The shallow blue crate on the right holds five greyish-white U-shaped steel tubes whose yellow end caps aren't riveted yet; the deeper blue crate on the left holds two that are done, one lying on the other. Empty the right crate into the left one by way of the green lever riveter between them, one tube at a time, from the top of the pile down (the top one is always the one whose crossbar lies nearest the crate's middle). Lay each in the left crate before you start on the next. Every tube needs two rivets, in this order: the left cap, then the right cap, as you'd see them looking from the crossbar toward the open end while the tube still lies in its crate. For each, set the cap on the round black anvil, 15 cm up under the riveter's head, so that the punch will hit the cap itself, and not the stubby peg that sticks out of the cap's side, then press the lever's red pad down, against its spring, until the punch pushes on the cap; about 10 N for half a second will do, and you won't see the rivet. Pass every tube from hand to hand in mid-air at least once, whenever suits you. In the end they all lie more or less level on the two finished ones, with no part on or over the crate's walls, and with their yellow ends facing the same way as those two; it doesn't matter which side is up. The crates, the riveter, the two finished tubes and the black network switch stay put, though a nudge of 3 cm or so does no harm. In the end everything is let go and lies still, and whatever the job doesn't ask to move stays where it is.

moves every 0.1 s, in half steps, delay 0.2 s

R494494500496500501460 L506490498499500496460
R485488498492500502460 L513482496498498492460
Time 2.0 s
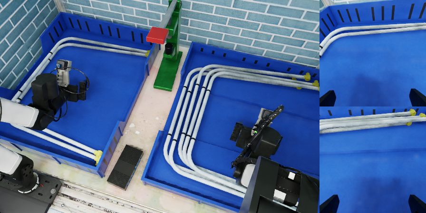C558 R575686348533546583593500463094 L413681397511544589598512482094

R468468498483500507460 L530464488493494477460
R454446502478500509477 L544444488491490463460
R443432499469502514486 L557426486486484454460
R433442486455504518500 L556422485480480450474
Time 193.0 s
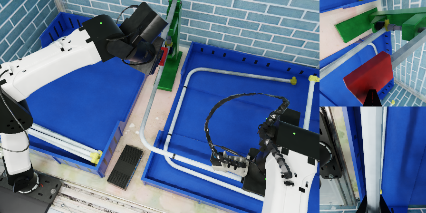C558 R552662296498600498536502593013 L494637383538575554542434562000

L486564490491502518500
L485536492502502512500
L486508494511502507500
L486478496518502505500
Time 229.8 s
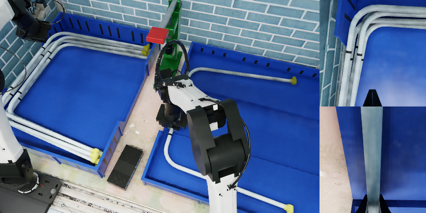C558 R506699352500600502595501468013 L386662428496594534599509486000

R504478499 L580452441504476465500
R506464498 L580450441504478465500
R508454498 L581446443506476465500
R510460497 L559458454504482474500
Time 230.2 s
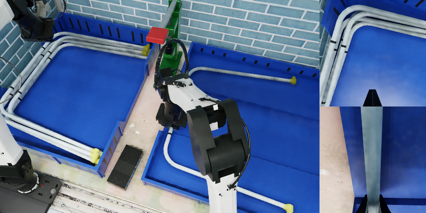C558 R505698353499600501595501468013 L398655421506592538600494499000

R511448494501500496490 L559456454506482473500
R510432493 L563456453506482473500
R511416494505498494490 L574452447507480468500
R511422494507498496490 L563452459509484474500
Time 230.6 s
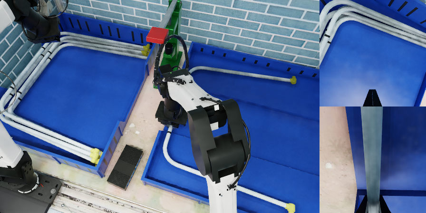C558 R505695352498600499595501468013 L406650416513591540598483507000

R520420471505488490490 L560450464510484472500
R527422447502480485490 L561450466512482471500
R534420428500474481490 L571450459511480469500
R532434435500476479490 L561454466511484474500
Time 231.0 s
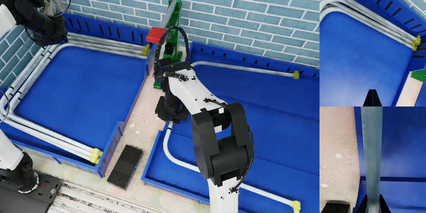C558 R505686351498600499595502470013 L417644409520588543594471515000

R533440433500472481490 L559448469512484471500
R534446435502470485490 L558446471514480471500
R538444427502464487490 L567444466513480469500
R532448442503470489490 L554450472513484475500
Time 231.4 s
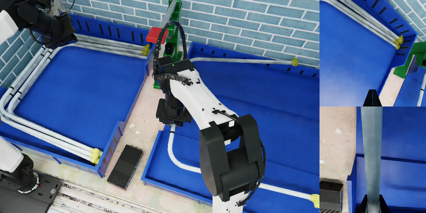C558 R506677343501600499598499482013 L428638404527584548589459521000

R530450449505470490490 L552446477515482474500
R528458449506468492490 L553446481514480472500
R531460440504464492490 L562442476516478470500
R526466450504470492490 L550448480515482474500
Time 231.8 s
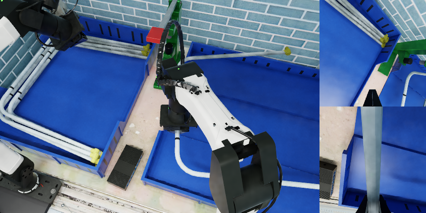C558 R509670335500600500600500496013 L438632400533578553582448526000

R525468454505468494490 L547442483517480474500
R524474455505466494490 L548438487518478471500
R526476448503464497490 L560432485520478469500
R523478459503470497490 L548438487519484473500
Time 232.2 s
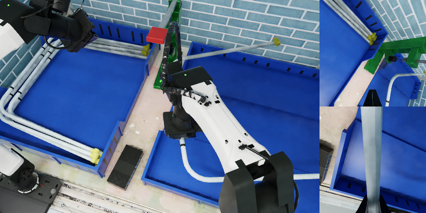C558 R511665328500600500600500510013 L448627396537573558574439529000

R523478461506470498490 L546428492520480471500
R525482461506466498490 L549420495523478468500
R528484456504462501490 L561410493526476462500
R532484454504460501490 L571408492525478459500
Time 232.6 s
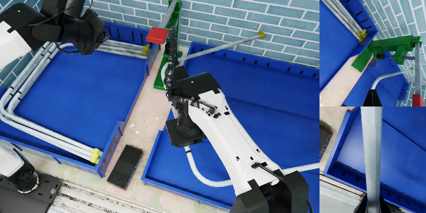C558 R513662322499600501597501525013 L457623393540567563565431532000

R535486458504458501490 L570412497522476457500
R536490461504460501490 L564420503518476459500
R542492462504456501490 L569432499515478460500
R548492460504452501490 L570436495510480459500
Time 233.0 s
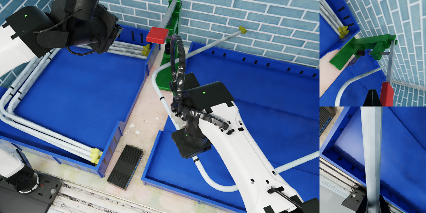C558 R517660315496600501591503542013 L469613390544554571551419530000

R542494466504458501490 L557442495509482463500
R551496463504452499490 L557454488506486471500
R563498461503446497490 L560468483504490478500
R577500459503442497490 L560484479504494486500
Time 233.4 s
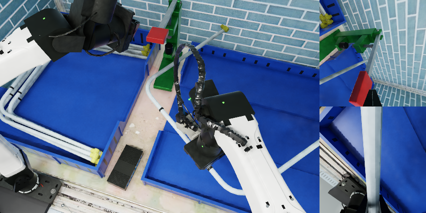C558 R523658309495600500583504556013 L480609388546547575538413531000

R583500457505440494490 L554502477503498495500
R560500471505448494490 L532502488
R561502474505448494490 L512490498505496496500
R570504476503450495490 L499482503505496494500
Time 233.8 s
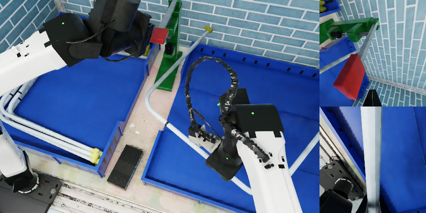C558 R536658303495600499568504573013 L491609384548544576532411532000

R559506481503460495490 L494478502506496494500
R561504481503462495490 L496478501505498494500
R557504482503460497490 L496478501505498494500
R548504485504466499490 L497480499505500494500
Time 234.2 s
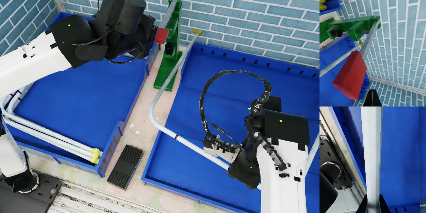C558 R546658299496600499555503584013 L492609384547545576532411532000

R544506486504470499490 L497482499505500494500
R535506491504472499490 L499484498
R535506491504476499490 L497486497
R524506497504482499490 L497490497
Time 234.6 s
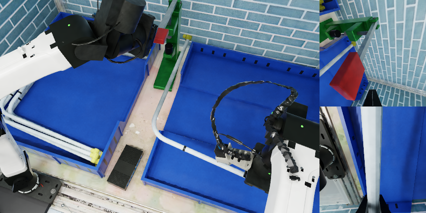C558 R554658296497600498544503590013 L492608384547543577531410531000

R521506500504484499490 L496492495
R519506500503488501490 L496494495
R521506500503492501490 L497498497
R519506500503492501490
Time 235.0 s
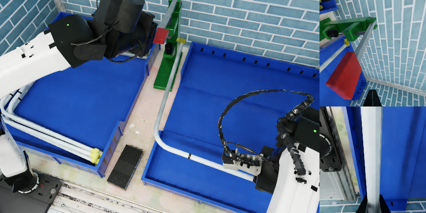C558 R558658295498600499538502593013 L492607384548542578529409531000

R514504504502492499490 L500508500
R514502504502494499490 L501512502
R516502503 L501510502
R516500503 L501508502
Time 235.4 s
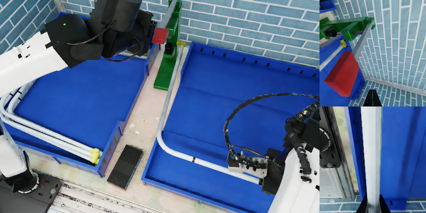C558 R561658294497600498535503594013 L491606384548541578529409530000

R512498505 L501506502
R506498506 L501506502
R505496509 L501506502
R503496510 L501504502
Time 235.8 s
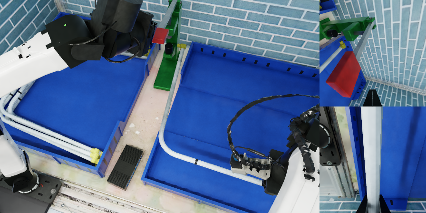C558 R562659293497600497535504594013 L491606384548541578529409530000

R503496510
R502498508
R502498506
hold
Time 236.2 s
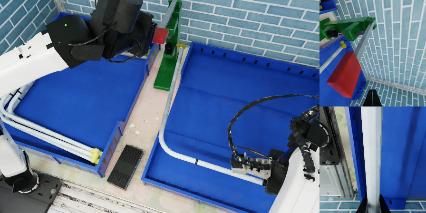C558 R563659294498600498534503594013 L491607384548541578530409530000

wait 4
R487500504501504502490
R475500506501510502490
R454498512501510502490
R438498517501510502490
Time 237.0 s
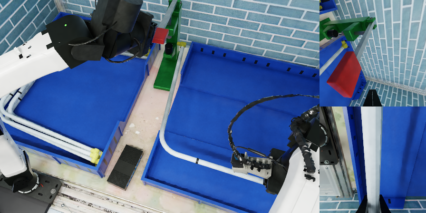C558 R563658294498600499534502594013 L491607384548541578530409530000

R435498514501508502490
R440500508499508503490
R457504503498506501490
R470508499498504501490
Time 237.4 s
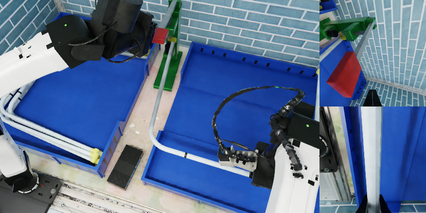C558 R555658298498600500533501594013 L491607384548541577530409530000

R484514495
R491520492
R493522492 L502532499492500507500
R494518494 L504562501483498512500
